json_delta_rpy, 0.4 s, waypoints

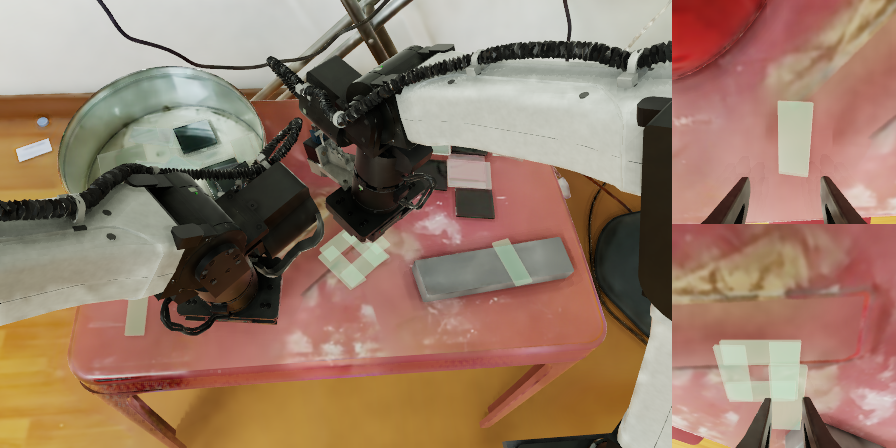R 296 -77 46, 1 0 -100, 62 -79 0, 22. L 212 83 36, 16 0 -99, -10 -99 -2, 50. Camera 10 3 582, 48 -6 -87, -7 -100 3

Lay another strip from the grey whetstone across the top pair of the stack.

{"right": {"position": {"x": -2.2, "y": 0.3, "z": 1.8}, "rotation": {"roll": -0.4, "pitch": 0.5, "yaw": 0.9}, "grip": 0.18}, "left": {"position": {"x": 3.9, "y": -3.1, "z": 3.4}, "rotation": {"roll": -0.2, "pitch": -2.1, "yaw": 0.5}, "grip": 0.54}}
